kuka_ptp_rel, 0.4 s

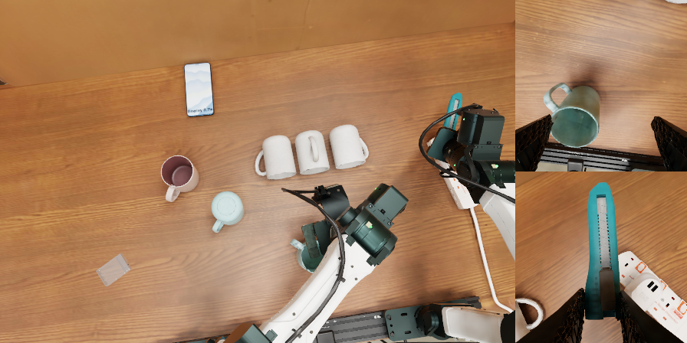R joints -8 95 66 -28 12 19, 403 -345 147, 49 -29 -82, -51 -86 0, 32. L joints -53 111 96 -73 -5 -61, 236 -43 153, 9 2 -100, 14 -99 0, 97. Camera 225 124 957, 20 -3 -98, -15 -99 0

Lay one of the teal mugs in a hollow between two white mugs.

R: GRIP(0.0)
L: PTP_REL {A1 5.69, A2 -3.05, A3 -1.48, A4 -9.19, A5 11.29, A6 -0.16}
L: GRIP(96.9)
